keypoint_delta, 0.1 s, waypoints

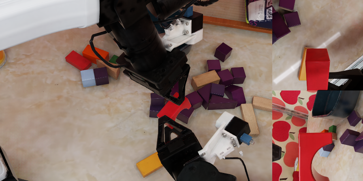R 58 568 291, -31 23 92, 39 91 -9, 28. L 54 511 330, 38 92 -10, 65 -34 -67, 49. Camera 699, 0 84 54, 100 0 0

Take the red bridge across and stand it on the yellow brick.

R502507497509516500502494501 L500500499503499498497501505
